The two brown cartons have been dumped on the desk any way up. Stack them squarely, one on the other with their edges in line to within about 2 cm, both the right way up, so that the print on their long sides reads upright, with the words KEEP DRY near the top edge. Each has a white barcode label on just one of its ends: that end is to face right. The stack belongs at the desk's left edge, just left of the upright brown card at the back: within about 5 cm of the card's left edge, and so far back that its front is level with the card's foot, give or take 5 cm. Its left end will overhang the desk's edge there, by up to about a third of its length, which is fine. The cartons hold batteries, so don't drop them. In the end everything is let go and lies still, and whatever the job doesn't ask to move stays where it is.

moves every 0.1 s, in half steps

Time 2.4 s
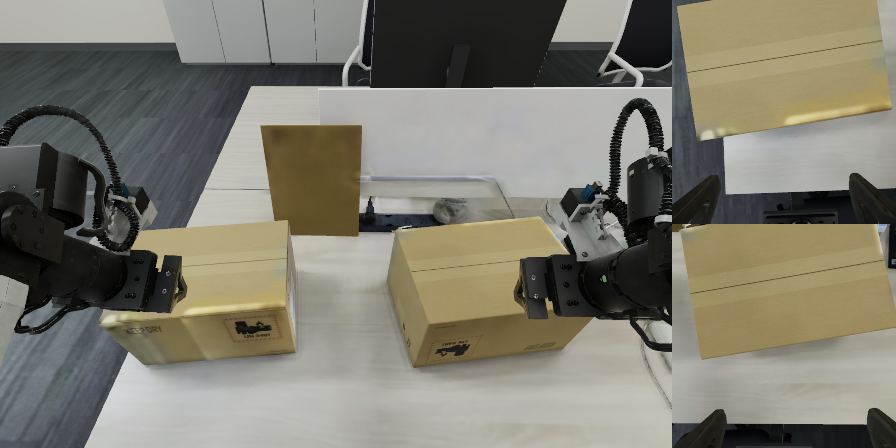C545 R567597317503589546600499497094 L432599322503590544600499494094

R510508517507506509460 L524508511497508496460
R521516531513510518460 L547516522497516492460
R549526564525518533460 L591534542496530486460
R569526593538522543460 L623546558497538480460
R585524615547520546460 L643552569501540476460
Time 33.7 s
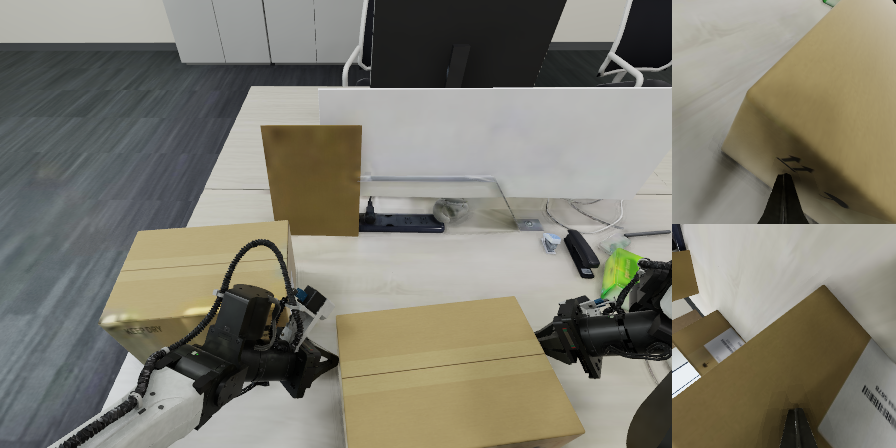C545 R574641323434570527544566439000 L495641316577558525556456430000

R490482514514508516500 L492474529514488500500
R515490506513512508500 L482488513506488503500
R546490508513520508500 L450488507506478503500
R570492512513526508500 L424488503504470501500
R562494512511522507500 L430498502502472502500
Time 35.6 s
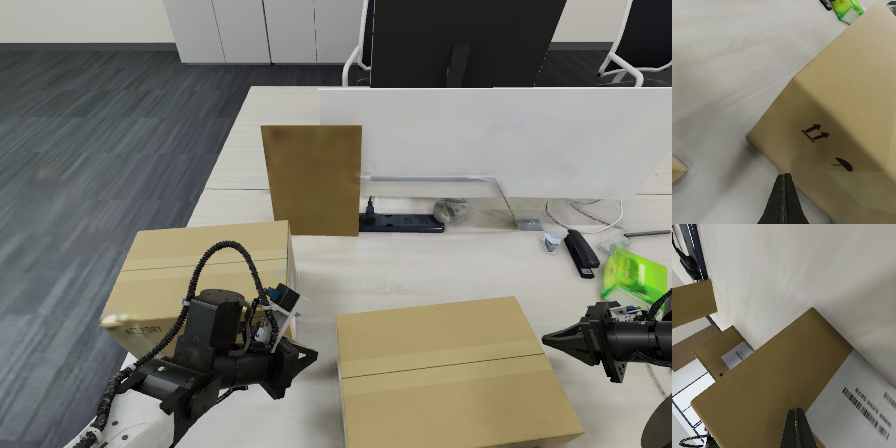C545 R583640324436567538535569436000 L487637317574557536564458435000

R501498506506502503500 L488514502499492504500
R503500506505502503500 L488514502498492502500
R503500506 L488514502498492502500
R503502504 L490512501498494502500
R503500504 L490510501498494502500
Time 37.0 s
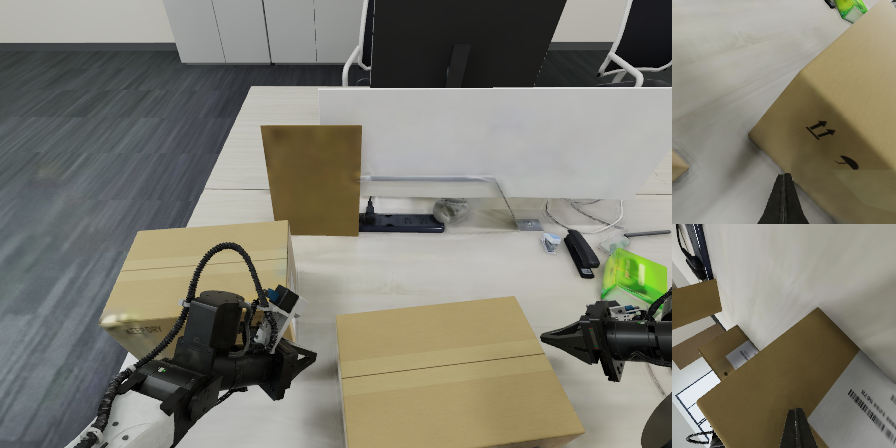C545 R583639324435565539533571437000 L486638317573558536565458436000

L494506501
L496504501
L496504501
L496504501
L496504501
L496504501
L496504501
L496502501
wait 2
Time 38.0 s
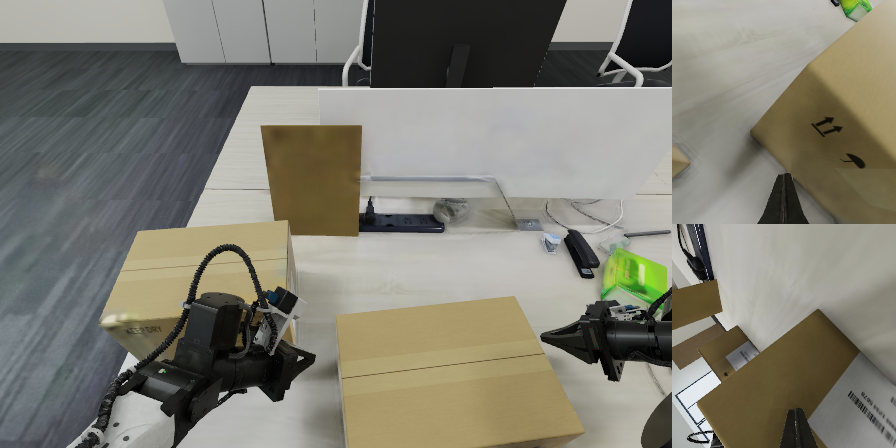C545 R583639325435565539533571437000 L485640316572559536566458437000

L498496502
R509478491504516512500 L478482503503494495500
R518456481508534525500 L460466505503488494500
R514408484518546540500 L426442506502478488500
R499364490527552549500 L407426501499474480500
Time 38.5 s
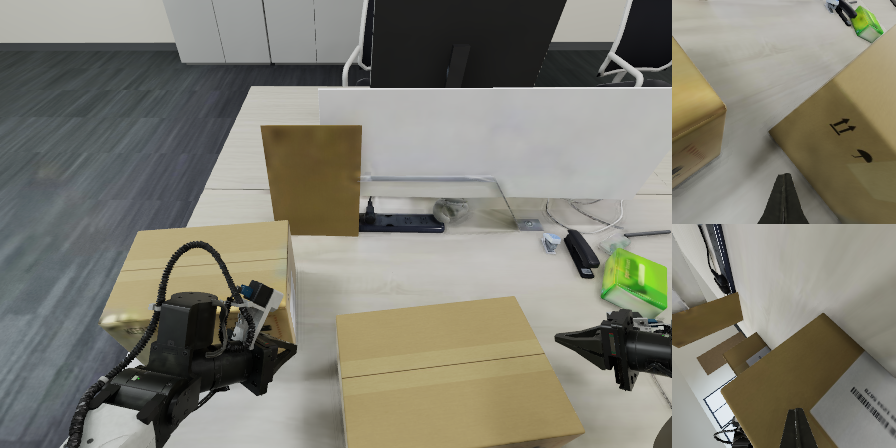C545 R588635323436555553515577439000 L475635319568557547573457446000

R451344525535520532500 L393418503496470474500
R408348551536492515500 L395408502496472472500
R373384572536462495500 L398410504496474470500
R360412582535450479500 L400416504495474466500
R361440578537446465500 L398428508495474462500
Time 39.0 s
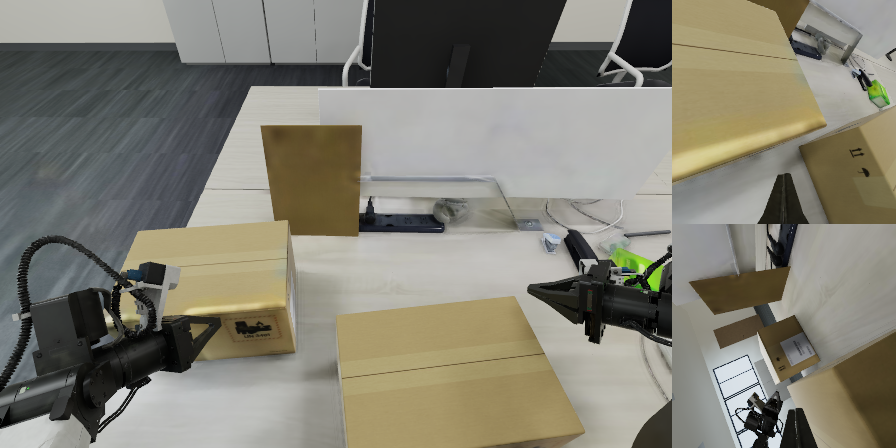C545 R569616336426542553522589460000 L447621323556548568579444475000

R367456577544446455500 L397438512494476456500
R371474572548448451500 L394444519493478452500
R375490572549450449500 L390444525497482448500
R376510570551454448500 L389450532498486444500
R379522571555458448500 L390458535498488442500
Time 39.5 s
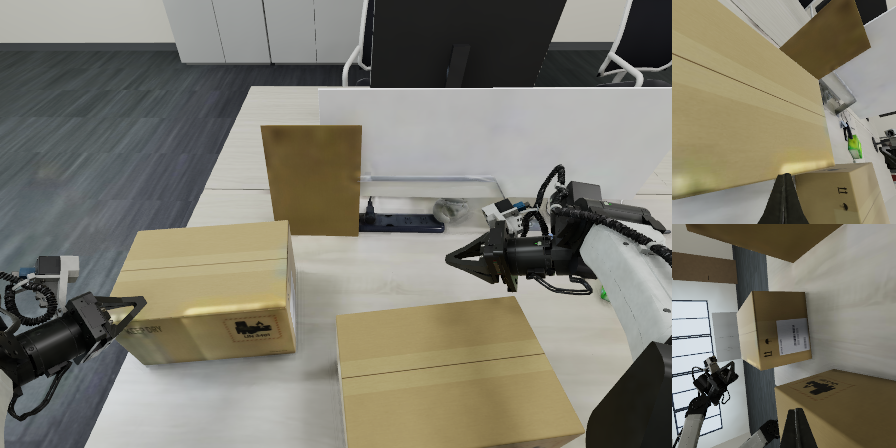C545 R539613347419548534551586498000 L418614329549539578563422499000

R378538569556462452500 L393472541497492438500
R376546570556464456500 L393480545495492434500
R376554564557468460500 L400496550490494431500
R377564559556472464500 L406508551486496427500
R376570554554476468500 L425532555480498428500
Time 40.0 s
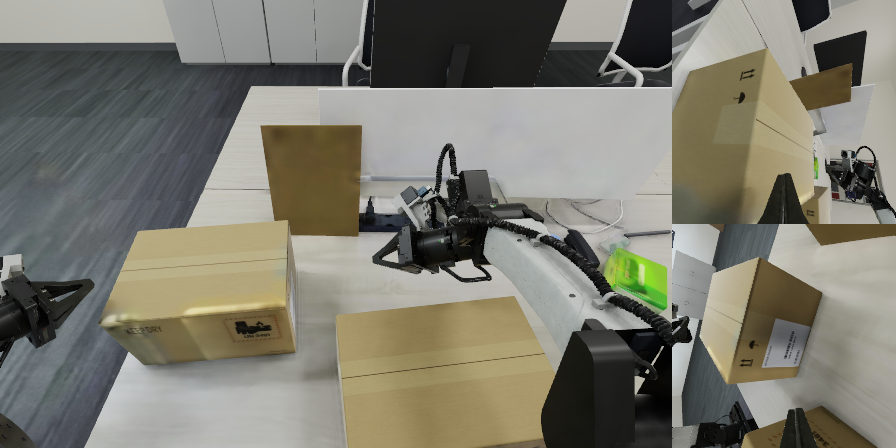C545 R509623354421556524561570537000 L393618340553529580533406512000

R376568554555480472500 L437550557472500427500
R384564548551484477500 L467568555465504436500
R391558545550486481500 L489578554462510445500
R411544541544492486500 L518572542464512459500
R426536536541496488500 L537568537466516470500
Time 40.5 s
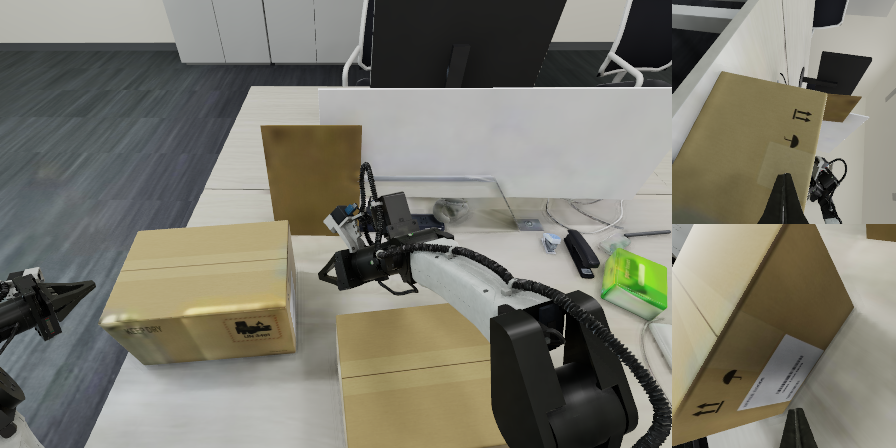C545 R486638356423560522559554560000 L384634350562528573507405531000

R448522533533500491500 L542550524473516480500
R462512532529502494500 L531538518478512485500
R480504529523504495500 L521526509484508486500
R490498528520506497500 L519518503488506488500
R495498523516506498500 L517510504492504489500
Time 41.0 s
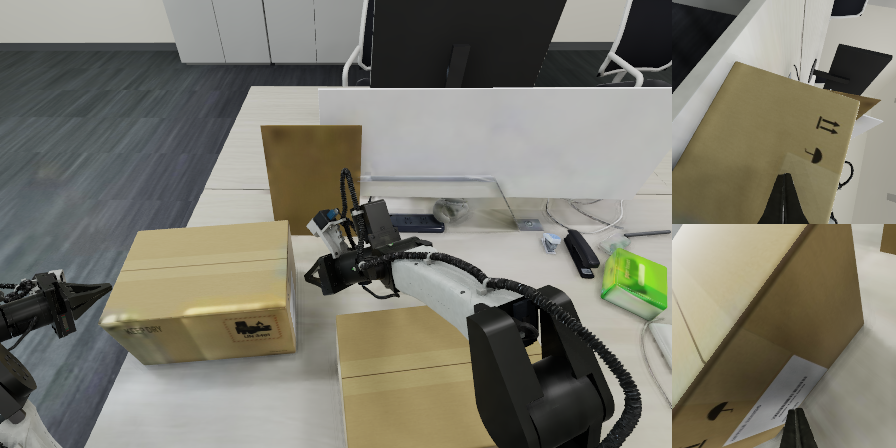C545 R480640358423559525558547566000 L386639352567533567506408539000

R495498519514506496500 L517508504492504489500
R496500517512504496500 L517508504494504489500
R496502517512504496500 L517508506494504489500
R496502517512504496500 L517506506494504489500
R496500517512506496500 L517508506494504489500
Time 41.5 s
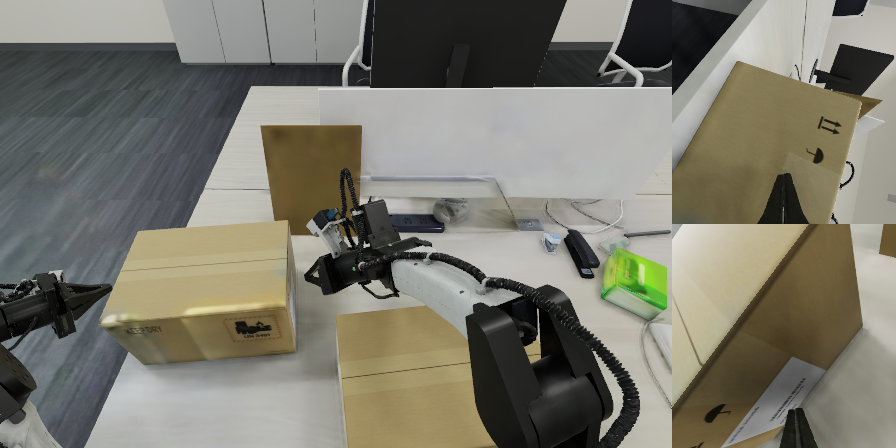C545 R480641358423559526558547566000 L386639352567533567507408539000

R496498517512506496500 L517506506494504489500
R496498517512506496500 L517506506494504489500
R496498515512506496500 L517506506494504487500
R496496517512506496500 L517506506494504489500
R496498515512506498500 L517506506496504488500
R496496515512506498500 L517506506496504488500
R484496514512502498500 L529506506496506488500
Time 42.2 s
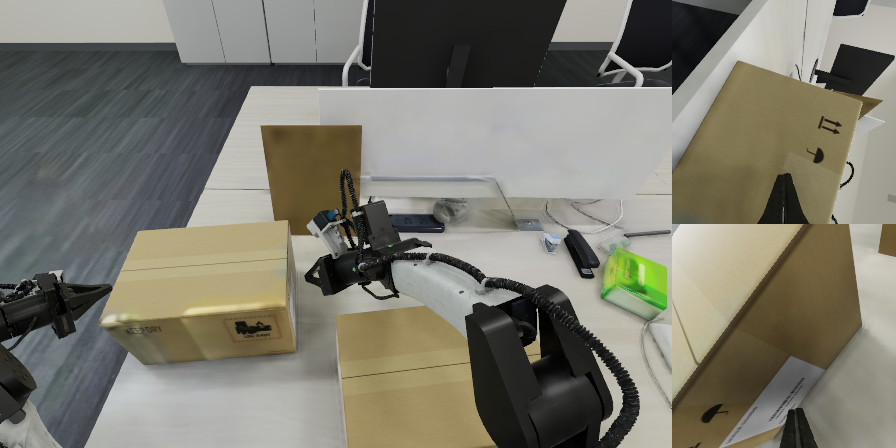C545 R480641358424559526559547566000 L386639352567534567507408540000

R472494514512500498500 L544506508496510488500
R455490508512496500500 L558506508494512487500
R442482506512492502500 L568506507492512485500
R436464501515488508500 L567502503492512483500
R435454495516484514500 L561492502492512483500
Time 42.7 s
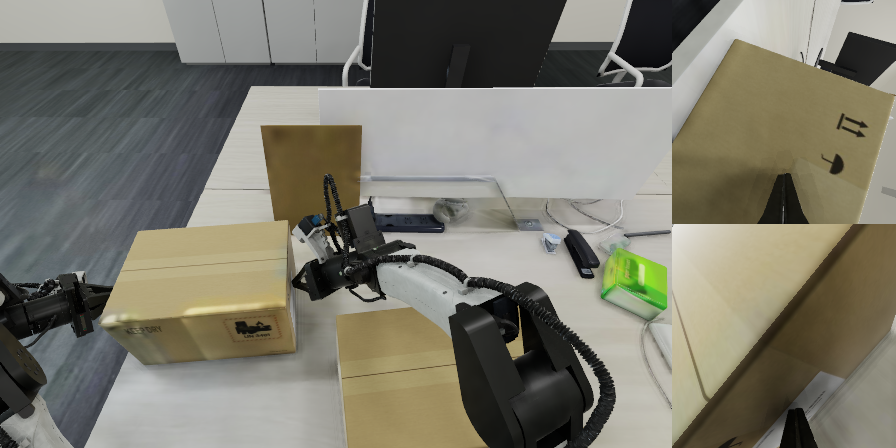C545 R474643356423559522555547569000 L394642353572533561505410543000

R435450485515480518500 L557482500492510483500
R421442473515474522500 L560480498489510479500
R433444481517478520500 L561480502489512481500
R442446490517482520500 L565480505489512481500
R455448498517486518500 L574478510491516481500
R467450507516490516500 L581478515491518481500
R480452515516494514500 L592478522491522481500
